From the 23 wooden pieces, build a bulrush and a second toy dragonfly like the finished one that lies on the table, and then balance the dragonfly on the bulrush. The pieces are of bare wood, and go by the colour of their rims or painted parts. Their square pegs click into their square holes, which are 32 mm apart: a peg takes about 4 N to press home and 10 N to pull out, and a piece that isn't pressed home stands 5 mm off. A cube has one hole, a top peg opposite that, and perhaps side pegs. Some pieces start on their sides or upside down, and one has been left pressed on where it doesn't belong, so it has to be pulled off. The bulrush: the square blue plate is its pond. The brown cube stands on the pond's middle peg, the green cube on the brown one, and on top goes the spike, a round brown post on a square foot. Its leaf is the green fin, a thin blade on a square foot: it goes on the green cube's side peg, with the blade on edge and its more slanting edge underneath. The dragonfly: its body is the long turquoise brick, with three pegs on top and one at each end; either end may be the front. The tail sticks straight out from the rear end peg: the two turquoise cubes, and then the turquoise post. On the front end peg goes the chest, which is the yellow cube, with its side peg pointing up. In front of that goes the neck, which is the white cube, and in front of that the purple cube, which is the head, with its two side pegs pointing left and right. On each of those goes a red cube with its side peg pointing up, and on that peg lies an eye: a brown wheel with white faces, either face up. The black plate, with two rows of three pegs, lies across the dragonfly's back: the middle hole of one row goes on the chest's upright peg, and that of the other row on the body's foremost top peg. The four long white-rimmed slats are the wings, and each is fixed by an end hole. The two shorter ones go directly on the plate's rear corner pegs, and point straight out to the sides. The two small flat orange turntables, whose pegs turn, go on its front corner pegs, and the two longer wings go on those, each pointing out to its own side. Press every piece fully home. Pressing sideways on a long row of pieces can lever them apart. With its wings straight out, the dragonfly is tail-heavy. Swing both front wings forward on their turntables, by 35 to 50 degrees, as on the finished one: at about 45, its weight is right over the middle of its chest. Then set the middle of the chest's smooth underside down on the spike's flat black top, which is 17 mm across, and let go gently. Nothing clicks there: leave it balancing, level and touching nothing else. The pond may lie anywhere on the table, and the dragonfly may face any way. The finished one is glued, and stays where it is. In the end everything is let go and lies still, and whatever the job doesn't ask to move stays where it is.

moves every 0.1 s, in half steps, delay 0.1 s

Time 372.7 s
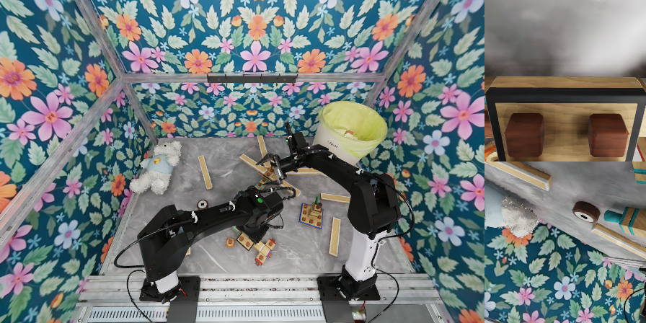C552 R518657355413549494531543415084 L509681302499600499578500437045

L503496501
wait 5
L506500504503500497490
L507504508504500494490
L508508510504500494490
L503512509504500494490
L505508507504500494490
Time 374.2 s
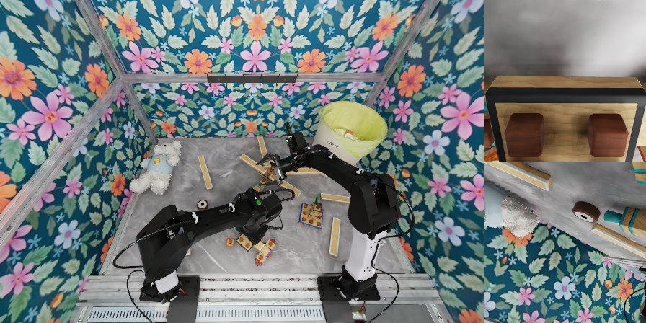C552 R518657355413549494531544415084 L508683302501600499578499437045

L505498507
L505498507
L502498506
L502498506
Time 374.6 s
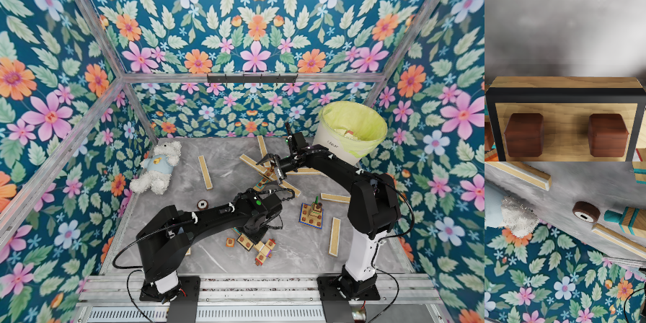C552 R518657355413549494531544415084 L509683302502600500578499437045

L501498504
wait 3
L498502501
L499506503499502503490
L499504503
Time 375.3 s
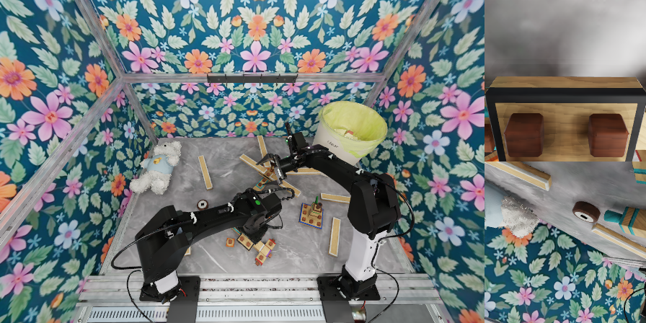C552 R518657355413549494531544415084 L509683303502600501578498437045

hold
L503504501
L503504501
L503504501
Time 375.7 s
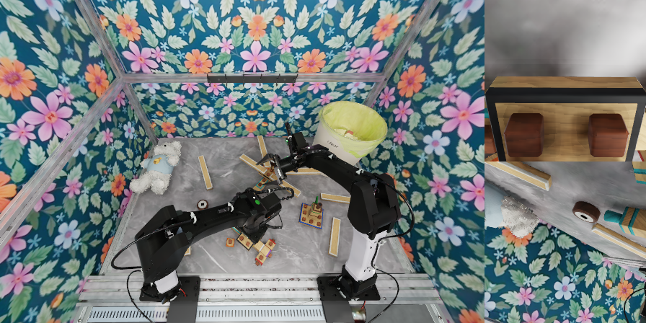C552 R518657355413549494531544415084 L509683303502600501577499437045

L503504501
L503504501
L503504501
L503504501
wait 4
